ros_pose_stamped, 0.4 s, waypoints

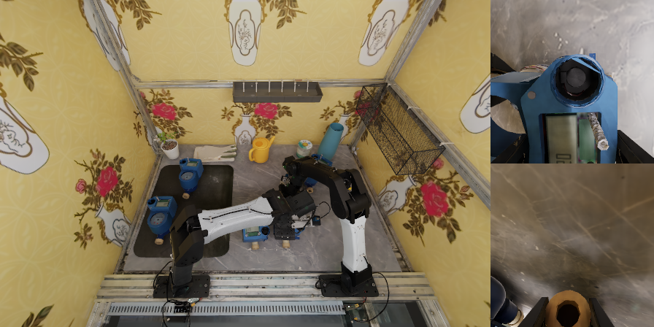R 329 -105 34, -25 33 -91, -2 -94 -34, 32. L 177 -80 158, 24 -23 -94, -96 5 -26, 68. Camera -138 65 883, 65 1 -76, 0 -100 -1
right_pose: {position: {x: 0.3286, y: -0.1047, z: 0.0340}, orientation: {x: -0.977, y: -0.011, z: 0.128, w: 0.172}}
right_gripper: {position: 0.0316}
left_pose: {position: {x: 0.1767, y: -0.0798, z: 0.1584}, orientation: {x: -0.669, y: 0.724, z: -0.170, w: 0.010}}
left_gripper: {position: 0.0681}

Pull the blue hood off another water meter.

right_gripper: {position: 0.0156}
left_pose: {position: {x: 0.1754, y: -0.0820, z: 0.1681}, orientation: {x: -0.669, y: 0.720, z: -0.184, w: 0.006}}
left_gripper: {position: 0.0500}
